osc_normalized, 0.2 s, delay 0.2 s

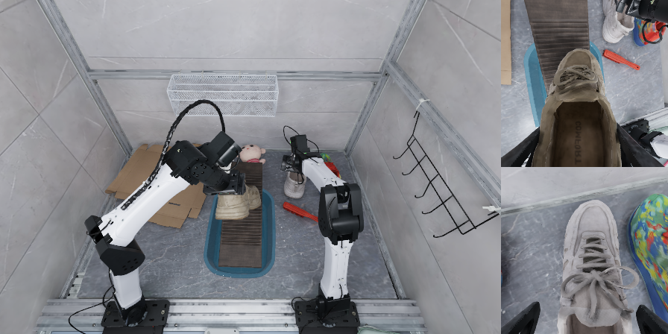R 535 -262 120, 58 -12 -80, -23 -97 -1, 91. L 283 -1 306, 32 -31 -90, -16 -95 27, 70. Camera -129 -52 899, 65 -1 -76, 0 -100 1

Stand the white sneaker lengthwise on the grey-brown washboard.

[0.010, -0.005, -0.041, 0.000, 0.003, -0.002, -0.95, 0.000, 0.000, 0.000, 0.000, 0.000, 0.000, 0.36]
